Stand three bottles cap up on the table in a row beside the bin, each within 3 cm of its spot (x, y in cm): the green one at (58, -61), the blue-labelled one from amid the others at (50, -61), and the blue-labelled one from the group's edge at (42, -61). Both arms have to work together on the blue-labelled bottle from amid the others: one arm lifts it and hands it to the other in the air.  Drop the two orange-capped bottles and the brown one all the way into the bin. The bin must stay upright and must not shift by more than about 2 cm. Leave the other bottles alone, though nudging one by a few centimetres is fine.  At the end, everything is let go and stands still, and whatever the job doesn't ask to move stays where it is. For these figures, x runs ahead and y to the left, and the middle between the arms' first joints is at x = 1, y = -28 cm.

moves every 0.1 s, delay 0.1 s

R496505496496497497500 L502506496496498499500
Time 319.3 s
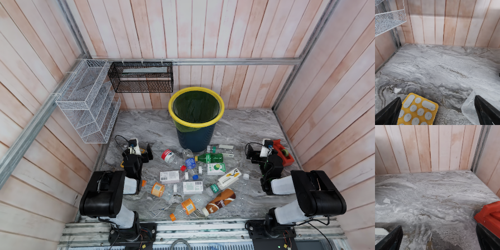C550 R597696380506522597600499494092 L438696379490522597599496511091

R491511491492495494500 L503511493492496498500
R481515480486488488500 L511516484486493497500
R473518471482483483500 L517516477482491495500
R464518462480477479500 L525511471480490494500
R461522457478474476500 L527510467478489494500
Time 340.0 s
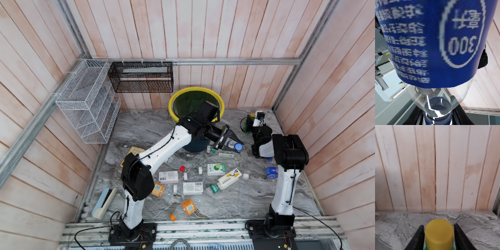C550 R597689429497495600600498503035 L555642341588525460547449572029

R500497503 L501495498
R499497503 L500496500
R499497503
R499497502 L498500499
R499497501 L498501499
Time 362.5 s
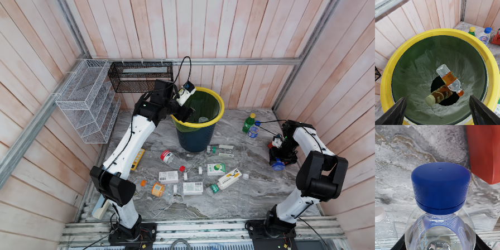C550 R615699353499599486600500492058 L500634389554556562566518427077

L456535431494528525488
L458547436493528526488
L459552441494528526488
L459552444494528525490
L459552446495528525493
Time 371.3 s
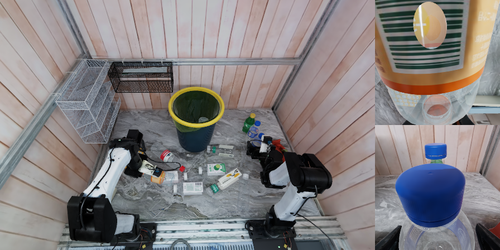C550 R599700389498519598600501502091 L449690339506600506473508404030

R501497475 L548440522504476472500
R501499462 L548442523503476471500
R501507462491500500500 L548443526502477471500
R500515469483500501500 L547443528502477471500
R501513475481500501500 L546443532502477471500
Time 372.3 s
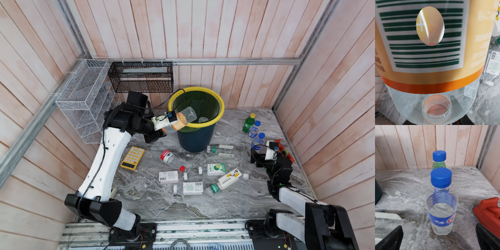C550 R597691372497528596600502502091 L479643365546578543538527411030

R502502491491500500500 L551457565502475472500
R502502494494500500500 L551465570501474473500
R502504497495500500500 L549481571500475476500
R502504499496500499500 L547492571500477478500
R502502500 L539501560501482482500
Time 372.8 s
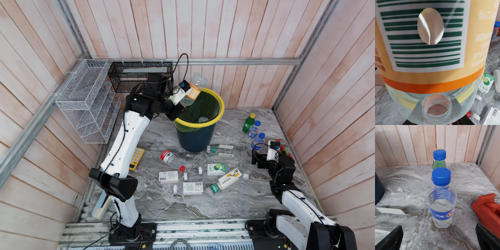C550 R597689369497534594600502502091 L498632387552564556566511426030

R502500501 L533503551502485484500
R502499501 L523500536504490488500
R502498501 L518494527506493491500
R502499501 L512489519507496493540
R502500500 L509488515507498495540
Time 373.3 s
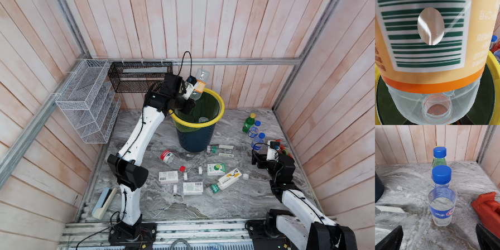C550 R597690369497535594600502502091 L507638400551562560577499436038

L508490514506499496533
L507491512506500497511
L504491506505500497505
L500490499505500498500
L489486480503500499500
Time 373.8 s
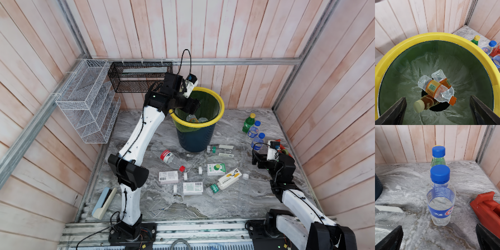C550 R598690369498536593600501502091 L508636401551559562578499437078

L479478460503500499500
L468462441506500498500
L461452430508500497500
L464457436508500497500
L470470447506501498500
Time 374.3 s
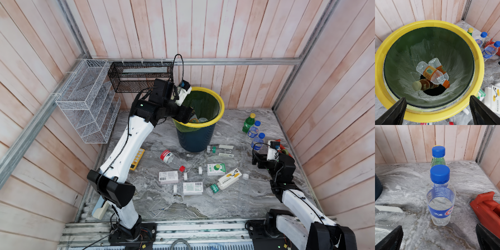C550 R598690369498536593600501502091 L499631382551560562578498437078

L479488468503500499500
L486500482
L493504493
L497502497
L498499498
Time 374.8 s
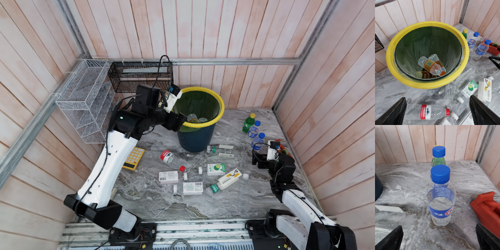C550 R598690369498536593600501502091 L492625371551557564578499438078

L498498498503502499500
L498498499503502499500
L498496499503502499500
L500491500504501499500
L501491500504501498500
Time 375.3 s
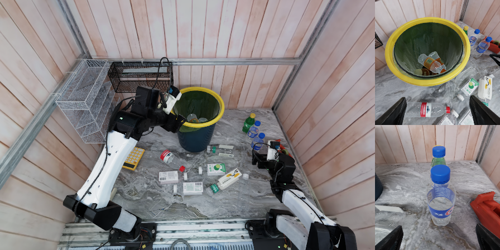C550 R598690369498536593600501502091 L491627370551559563578499438078

L502493500503501499500
L502495500
hold
hold
hold
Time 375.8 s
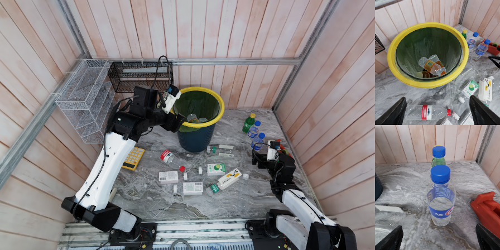C550 R598690369498536593600501502091 L492624370552556564578500437078

hold
hold
hold
hold
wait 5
L500502501
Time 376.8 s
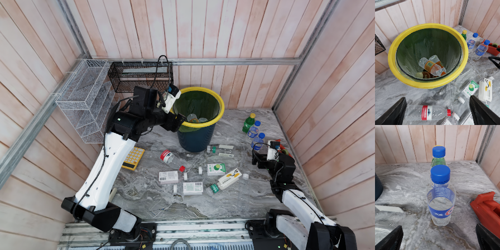C550 R598690369498536593600501502091 L492624370552555565578500437078

done
